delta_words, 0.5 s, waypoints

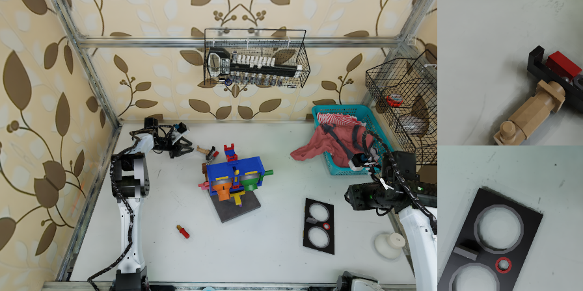R 385 678 355, -7 88 46, 99 1 13, 29. L -136 851 688, 85 46 24, 29 -5 -95, 31. Camera 893, -1 78 63, 100 2 0

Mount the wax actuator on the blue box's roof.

R left 1 near 1 tipaway 0 open 2 L right 3 down 1 away 5 tipaway 0 open 1
